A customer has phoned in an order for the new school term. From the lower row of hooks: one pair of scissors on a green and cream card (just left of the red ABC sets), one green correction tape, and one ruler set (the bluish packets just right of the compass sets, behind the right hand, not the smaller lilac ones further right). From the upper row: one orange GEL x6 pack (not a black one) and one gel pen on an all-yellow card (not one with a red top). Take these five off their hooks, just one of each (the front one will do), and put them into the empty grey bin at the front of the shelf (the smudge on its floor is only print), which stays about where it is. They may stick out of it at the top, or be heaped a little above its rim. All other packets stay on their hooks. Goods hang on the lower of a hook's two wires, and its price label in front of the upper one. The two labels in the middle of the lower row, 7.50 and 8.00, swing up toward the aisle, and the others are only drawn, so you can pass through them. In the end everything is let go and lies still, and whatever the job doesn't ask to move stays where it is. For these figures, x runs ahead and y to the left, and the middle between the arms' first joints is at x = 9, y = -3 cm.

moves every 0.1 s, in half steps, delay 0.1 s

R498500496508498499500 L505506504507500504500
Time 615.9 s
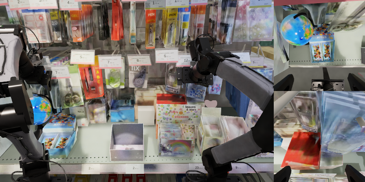C524 R555576449501554584600500498092 L402577426498587549600501503092

R497500492518498500500 L508512506516498506500
R495498485535496499500 L514522514530496508500
R493478481551496499500 L514520520545494509500
R493456478564498499468 L517520533559492508500
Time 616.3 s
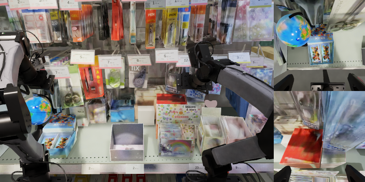C524 R553582445498549587600500502092 L405583425498583556600503501092

R488438477568500500468 L518518544569490506500
R485420471564502502483 L520514557574490505500
R484408463558504502500 L521504565578490504500
R490392460550508506500 L523492569581490501500
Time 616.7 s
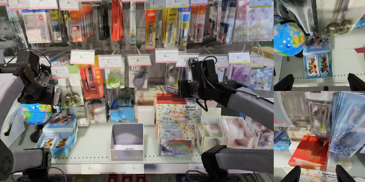C524 R547576439489523597599498511060 L412593428498564577600506498092

R496392455543512508500 L527484567581488498500
R501376462536516507500 L528472560580486492500
R506356465533518510500 L528466553578484485500
R504328474530522515500 L516458546569480480500
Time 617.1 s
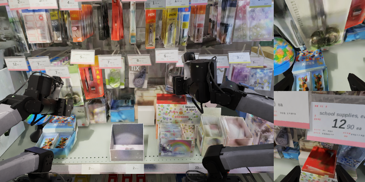C524 R540563432484506599599495517060 L420601436502540592599509494092

R493326481524522512500 L510454537561480478500
R485338487518522510500 L498448530549482479500
R483352489515520507500 L495448522540486481500
R493374496512518508500 L491450513531488485500
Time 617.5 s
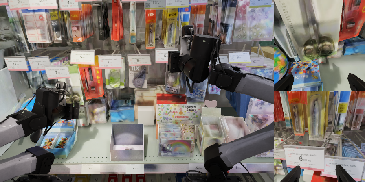C524 R533539429488494599599498512060 L423601441499522598600505500092

R499388504512516508500 L494458508523492488500
R508412515510512506500 L493470505516494490500
R509430521509508505500 L496478502512496492500
R510452522505504504500 L496482502511496493500
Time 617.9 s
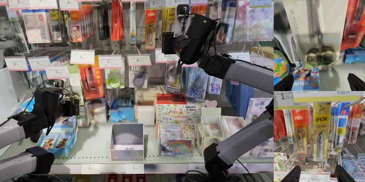C524 R532526431495490599600499505060 L423597442498515599600502502092

R504464517 L494486500510496495500
R497480510 L496488499507498495500
R492492503501494496500 L498490499505498497500
R490496502501496496500 L500494500
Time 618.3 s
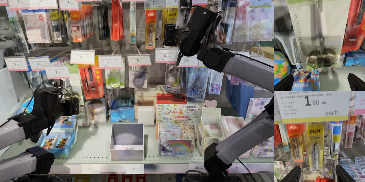C524 R533522433497488599600502503060 L422596442497512599600500503092

R493494502
R493494502
R494494500
R497494500
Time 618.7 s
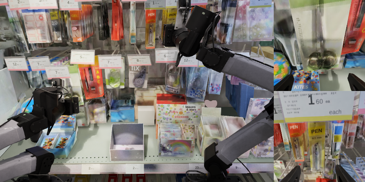C524 R532522433496488599600501504060 L422595442496511599600499504092

R500494500
R503496500
hold
hold
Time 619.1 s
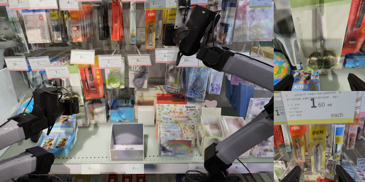C524 R532521433495488599600501505060 L422595442496511599600499504092

hold
L501506511492500501500
L502510523487500500500
L503516539482500500500
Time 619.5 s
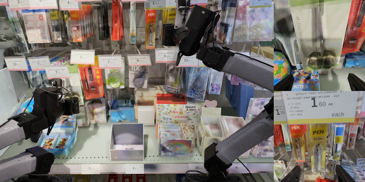C524 R532521433495488599600501505060 L422597443495515599600501505092

L504508551481502497500
L510490553488504492500
L514478551498508490500
L516470543505510488500
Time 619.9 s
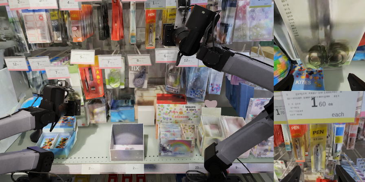C524 R532521433495488599600500505060 L420605450490529595600504509092

L514466539509508489500
L515460531512508492500
L515458526512508492500
L512458520512506492500
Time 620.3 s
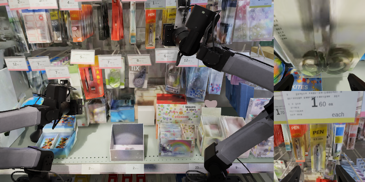C524 R532521433495488599600500505060 L421606453492530595600503508092

L508458515511506493500
L508460512510506495500
L508460512510506495500
L509462511510506495500
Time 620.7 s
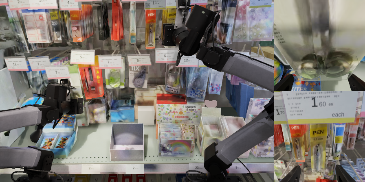C524 R532521433495488599600500505060 L421605454493529595600502507092

L509462511508504497500
L506468508508504497500
L503482505
L502496501
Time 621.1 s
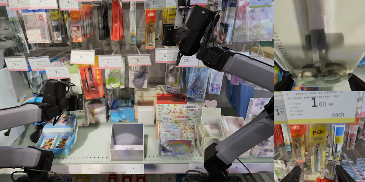C524 R532521433495488599600500505060 L422600455495525597600499506092

hold
hold
hold
L500502500499500502460
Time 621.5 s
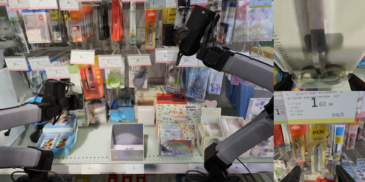C524 R532521433495488599600500505060 L422600455495525597600499505092

L500502500499500502460
L500502500499500502460
L500502500499500502460
L500502500499500502460
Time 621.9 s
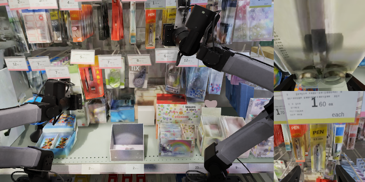C524 R532521433495488599600500505060 L422600455495525597600499505083

L501500493
L500500487
L499498476
L499502467
L498500459
L492504457496496502490
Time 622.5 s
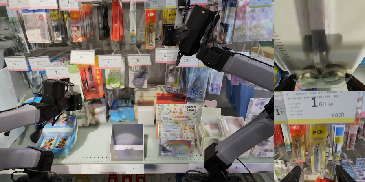C524 R532521433495488599600500505060 L424599452499524597600498502083

L488506458495492503490
L487506460495492503490
L485510459493490502490
L485512456492492503490
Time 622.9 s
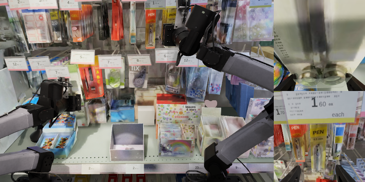C524 R532521433495488599600500505060 L424597448499523597600499502083

L486512454492494503490
L484510454493492502490
L480508462496488502490
L479510469496488502490
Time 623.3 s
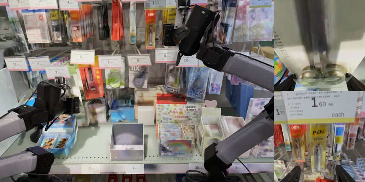C524 R532521433495488599600500505060 L425597440501524597600499499083

L476510482496486502490
L475508489497486500490
L478506492497488500490
L482504493498490499490
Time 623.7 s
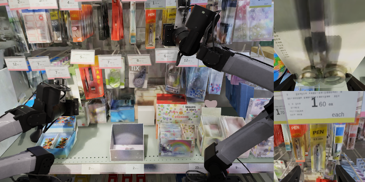C524 R532521433495488599600500505060 L424598439499525597600500501083

L484502494498492499490
L485500493498492499490
L487500494500494500490
L490500497
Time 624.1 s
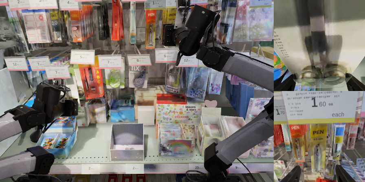C524 R532521433495488599600500505060 L423598438497525597600500504083

L496502499
hold
hold
hold
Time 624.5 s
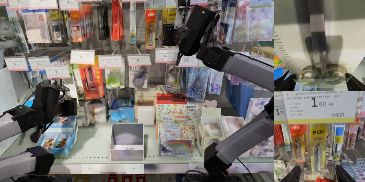C524 R532521433495488599600500505060 L422598438495525597600500505083

hold
L514508496496502499490
L526514494494506498490
L544520488491508498490
L553520484487506500490
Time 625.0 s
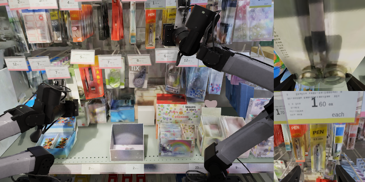C524 R532521433495488599600500505060 L426599437500527596600498500083

L563512485484502500490
L563502488484496500490
L566492496486488498490
L572488501486484498490
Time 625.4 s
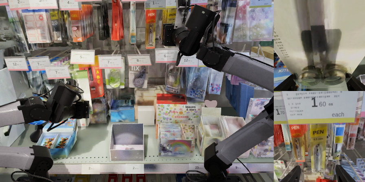C524 R532521433495488599600500505060 L441599434507536593600499493083

L584490503490482499490
L592494503493482499490
L598506496496482502490
L607514489497486503490
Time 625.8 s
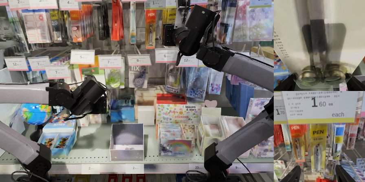C524 R532521433495488599600500505060 L457597435504541591600498497083

L598526484502486504490
L591528480507486504490
L576540478510488506490
L565548479512488508490
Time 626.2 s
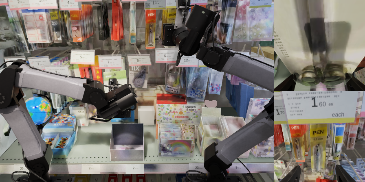C524 R532521433495488599600500505060 L482602431503543590600496499083

L539560486511490509490
L519566493511492509490
L500570503508492509490
L492578509506494508490
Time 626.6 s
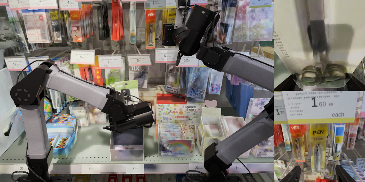C524 R532521433495488599600500505060 L489612429500542591600497502083

L486590517502496510490
L483596523499496510490
L485592527497498510490
L485590530494500510490
